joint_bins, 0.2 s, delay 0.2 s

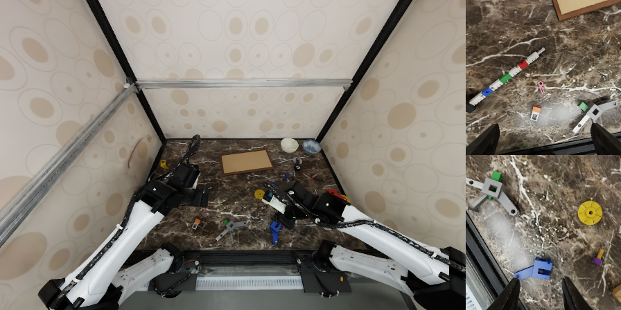R joints 47 60 49 -54 -4 -11, 155 -117 152, 22 37 -90, 85 -52 -1, 42. L joints -29 60 63 -69 -7 -18, 211 214 213, 41 -10 -90, -17 -99 3, 95. Camera -55 64 799, 63 -1 -77, -1 -100 0

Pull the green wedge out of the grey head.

133 147 128 144 119 106 112 128 128 129 128 128 128 255
